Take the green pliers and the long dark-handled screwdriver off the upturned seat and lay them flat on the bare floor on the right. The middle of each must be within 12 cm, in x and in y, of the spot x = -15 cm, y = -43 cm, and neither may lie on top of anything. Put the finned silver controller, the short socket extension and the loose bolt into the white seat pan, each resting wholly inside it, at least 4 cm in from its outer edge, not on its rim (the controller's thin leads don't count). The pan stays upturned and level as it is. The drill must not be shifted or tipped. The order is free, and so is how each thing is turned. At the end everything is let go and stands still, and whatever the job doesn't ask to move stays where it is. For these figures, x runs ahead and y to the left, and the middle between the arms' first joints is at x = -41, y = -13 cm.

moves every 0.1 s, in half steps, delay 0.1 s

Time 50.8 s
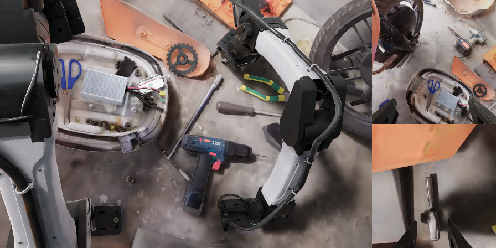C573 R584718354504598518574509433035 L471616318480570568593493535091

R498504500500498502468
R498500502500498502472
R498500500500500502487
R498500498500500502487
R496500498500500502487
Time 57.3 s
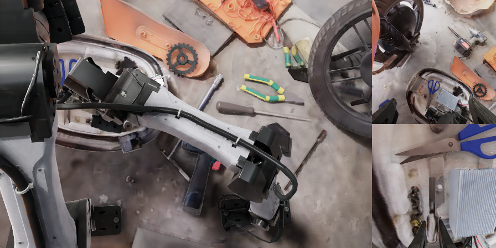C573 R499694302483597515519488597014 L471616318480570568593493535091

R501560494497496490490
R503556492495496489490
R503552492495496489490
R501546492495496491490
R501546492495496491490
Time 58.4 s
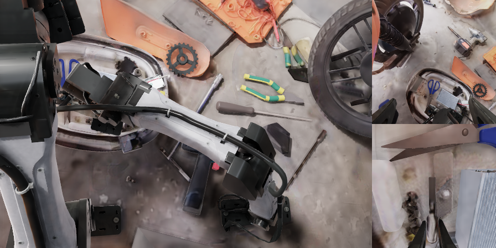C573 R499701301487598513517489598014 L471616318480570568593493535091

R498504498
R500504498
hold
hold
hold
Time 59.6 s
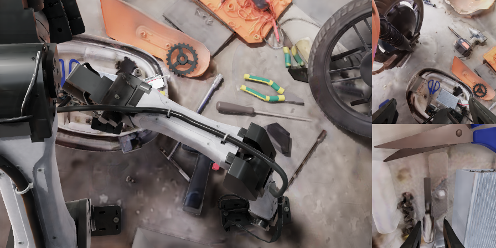C573 R499701303487598516518486597027 L471616318480570568593493535091

R497504490
R497476490497498506500
R497450492501498512500
R504414484500500514500
R518378486507504513500
R528370485510512517500
R528376485516518524500
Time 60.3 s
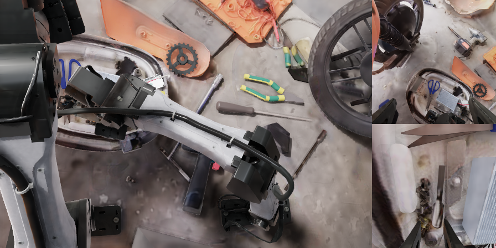C573 R502697297488599509516493598027 L471616318480570568593493535091

R541404472514522522505
R555438460510524517505
R547466453510526517505
R542476448508526517500
R536484448508524517500
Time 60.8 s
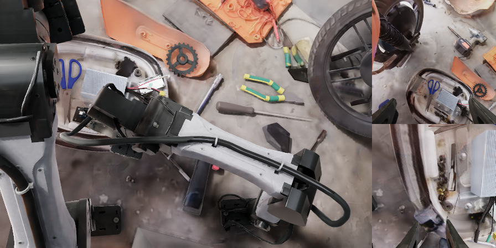C573 R509687285479597512524494597033 L471616318480570568593493535091

R533488451510524519500
R531498455510522519500
R533502457510520517500
R530512465510518517500
R527516473510516519500
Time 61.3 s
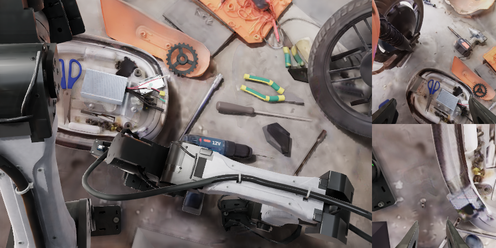C573 R515693269471595511529498596034 L471616318480570568593493535091

R521504492510516515500
R516502502511514513500
R507500509512512515500
R509504507511512513500
R509500509511510513500
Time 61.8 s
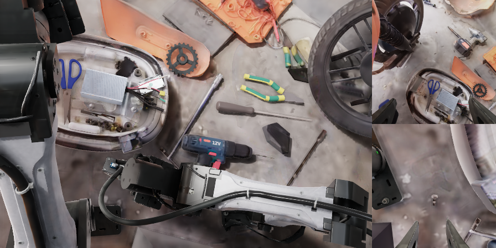C573 R519700262466593510531501595034 L471616318480570568593493535091

R504490515511510511500
R502486516511510511500
R498484518513510513500
R500486516511508513500
R500488516511508511500
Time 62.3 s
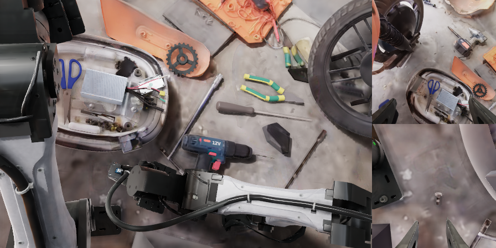C573 R520704260463593510531503595034 L471616318480570568593493535091

R500488516511508511500
R498486516511508511500
R498480520511510511500
R496474522511510509500
R493472523511510509500
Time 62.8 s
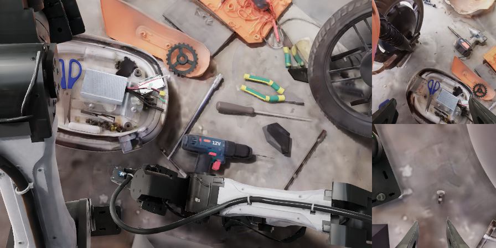C573 R521707258462592509531503595034 L471616318480570568593493535092

R493472523511510509500
R493472523511510509500
R494476521509508509500
R494484517508506505500
R497492514506504503500
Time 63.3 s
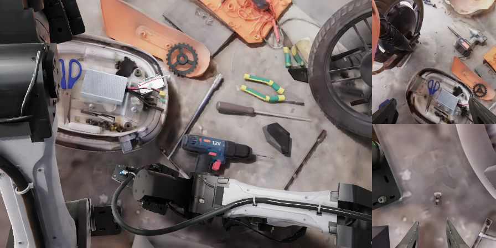C573 R521704260459590513533501594034 L471616318480570568593493535092

R497496510
R497496506
R498496502
R496496500
R496496500
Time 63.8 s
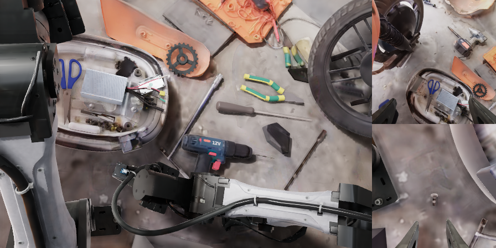C573 R521704261459590515534499594034 L471616318480570568593493535092

R496496500
R496496500
R496496500
R496496500
R496496500
R496496500
R496496500
R487518505498506500500
R481538508498510498500
R489544507499510494500
R497552506497508488500
R497548508499506490500
R497550508499506490500
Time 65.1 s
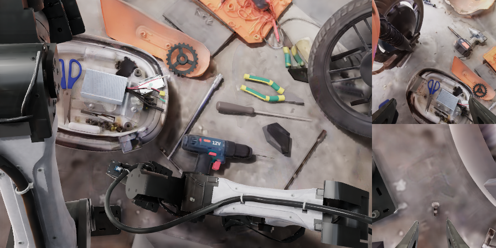C573 R517708262459590516537501593034 L471616318480570568593493535092

R499544508499504490500
R505536507501504490500
R505532507501504492500
R503528508501504492500
R503532506499504490500
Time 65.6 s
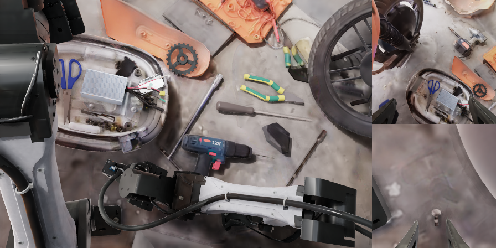C573 R515713262461591516538500592034 L471616318480570568593493535092

R503534506499502490500
R501532508501502492500
R503526508501502494500
R505520507501502494500
R507516507501502494500
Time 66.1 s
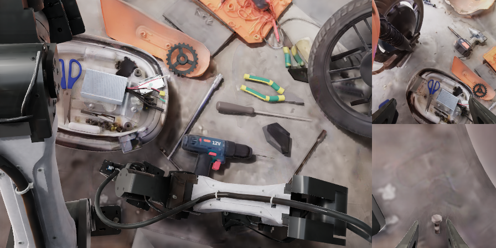C573 R515717263463592516538500592034 L471616318480570568593493535092

R507516507501502494500
R507516507501502494500
R507516507501502494500
R506512505
R504506504
R502502502
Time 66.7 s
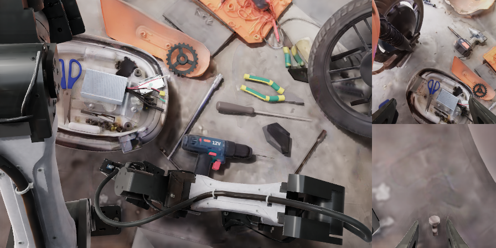C573 R515718263465592516539499592034 L471616318480570568593493535092

hold
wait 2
R500504500500500500494
R500506502500500500494
R502506502500500500469
R504506500500500498472
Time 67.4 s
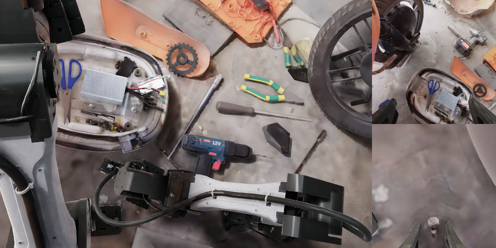C573 R515718264465592516539499592021 L471616318480570568593493535092

R504506500500500498488
R504506500500500498488
R504506500500500498488
R504490500500500502490
R504476500501500506490
R504454500503500510490
R502434500504500517490
R502420498504500521490
R502418498504500521490
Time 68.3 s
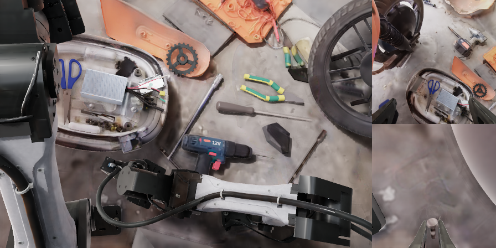C573 R515713264460590518540499592013 L471616318480570568593493535092

R504444496502500514490
R504468496501498508490
R504486496
R504488496
R504488496
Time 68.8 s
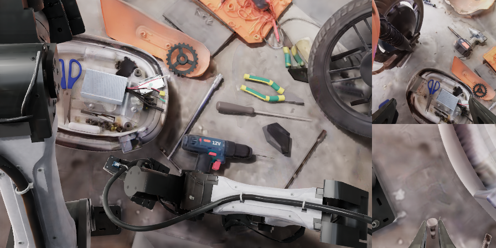C573 R514706264455587519540501592013 L471616318480570568593493535092

R504488496
R502488496
R502492496
R502498496
R502502496
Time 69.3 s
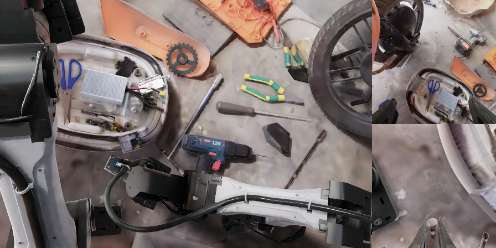C573 R515704264453586519540501592013 L471616318480570568593493535092

R502504496
R502504496
R502504498
R502504498
hold
R502504498
R502504498
R502504498
R505482511500498498490
R508460523498496496490
R503434543498492498490
R482408554500488504490
R475410562501486506490
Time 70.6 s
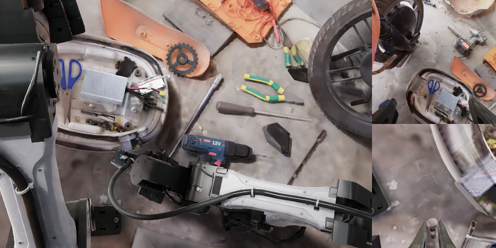C573 R520701268460590517539500592013 L471616318480570568593493535092

R477424562500484504490
R479446566500484502490
R476464570498484498490
R476484572498484496490
R476492574498484498490
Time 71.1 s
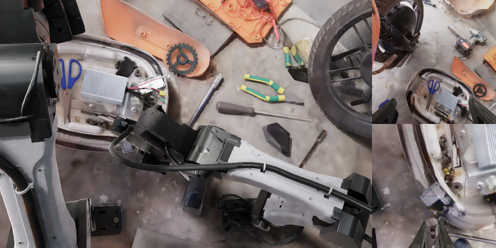C573 R519690282461591514535501594013 L471616318480570568593493535092

R478496574500484498490
R480496576500486498490
R478504574500486498490
R478512570500488498490
R481512546500488498490
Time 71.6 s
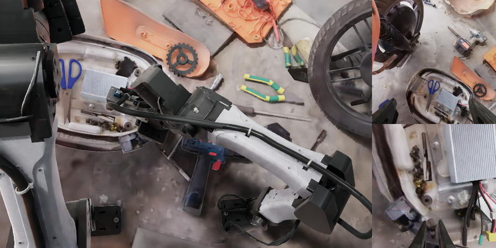C573 R518691298464593511530501595013 L471616318480570568593493535092

R479520528500490500490
R476522518500494502490
R474526517
R476528516
R483524512
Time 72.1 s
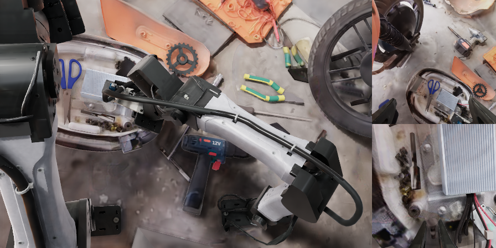C573 R516695302464593510527500596013 L471616318480570568593493535092

R487524509
R487526507
R487530505
R490534503
R492538499
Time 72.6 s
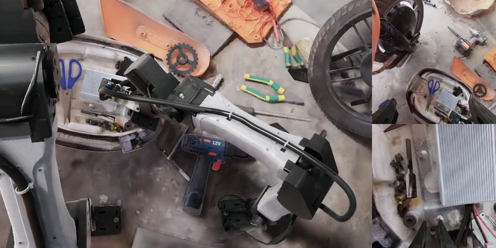C573 R513697304463592511527499596013 L471616318480570568593493535092

R494534497494498497490
R496528498494498497490
R496522498
R496522498
R496522500
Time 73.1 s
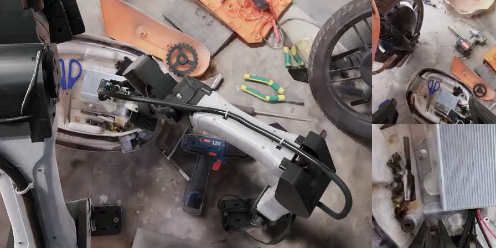C573 R513699304463592510526500596013 L471616318480570568593493535092

R498520500
R498518498
R498508500
hold
hold
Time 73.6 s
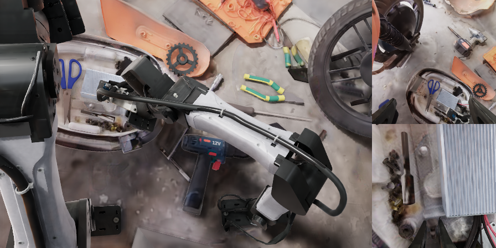C573 R513701304464593509526501597013 L471616318480570568593493535092

hold
hold
R500500500500500500514
R500500500500500500514
R500500500500500500512
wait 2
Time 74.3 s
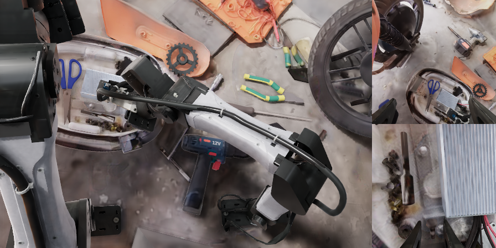C573 R513701304463593509526501597026 L471616318480570568593493535092

hold
R500478500504500504500
R500456500507500509500
R502430502509506509500
R504404502509514509500
R514386503508514505525
R515372510508514505525
R521376506508502505540
R528388503505492507540
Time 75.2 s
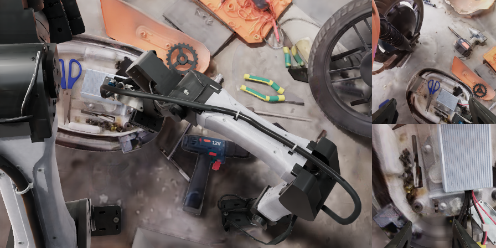C573 R517690301467594507529503596058 L471616318480570568593493535092

R519416506507492509527
R503438506509494511508
R496454504509496509500
R496456504509498509500
R496456504509498509500
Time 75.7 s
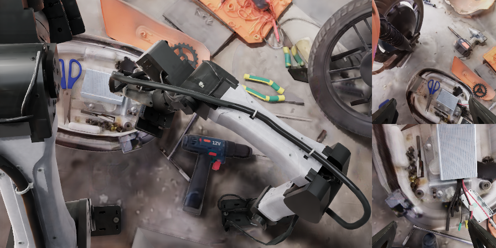C573 R520683302467594506526503596091 L471616318480570568593493535092

R496456504507500509500
R496462504507500507500
R498476502506500505500
R500492500
hold
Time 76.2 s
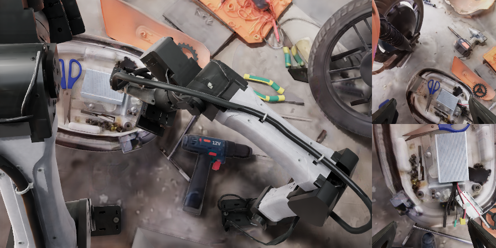C573 R519677302464593509526501597091 L471616318480570568593493535092

hold
hold
hold
hold
hold
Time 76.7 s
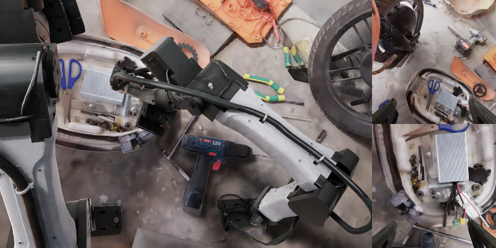C573 R520677302463593509526501597091 L471616318480570568593493535092

hold
hold
hold
hold
hold
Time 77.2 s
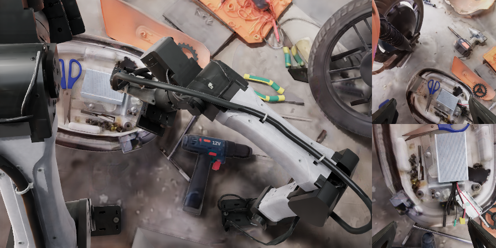C573 R520677302464593509526501597091 L471616318480570568593493535092

hold
hold
hold
hold
hold
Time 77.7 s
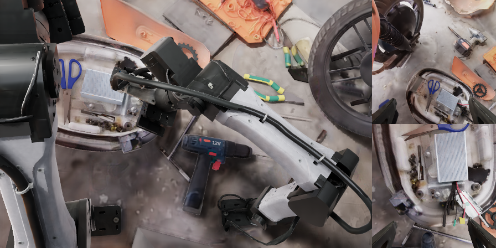C573 R520677302464593509526501597091 L471616318480570568593493535092

done
